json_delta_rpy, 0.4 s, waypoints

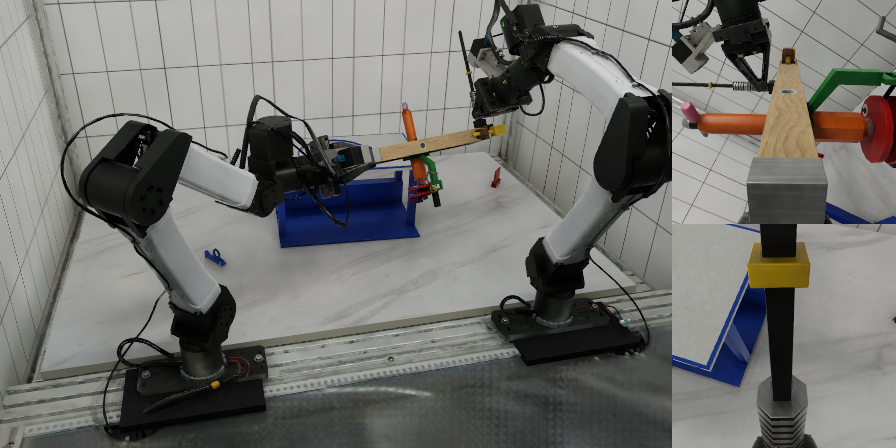R 292 -267 296, 70 16 -69, 24 -97 2, 13. L 197 -12 262, 22 -97 2, -49 -13 -86, 24. Camera -759 259 685, 85 -19 -49, -22 -98 0

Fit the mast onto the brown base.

{"right": {"position": {"x": -2.8, "y": 5.8, "z": 1.4}, "rotation": {"roll": 0.1, "pitch": -0.1, "yaw": -0.3}, "grip": 0.00}, "left": {"grip": 0.00}}
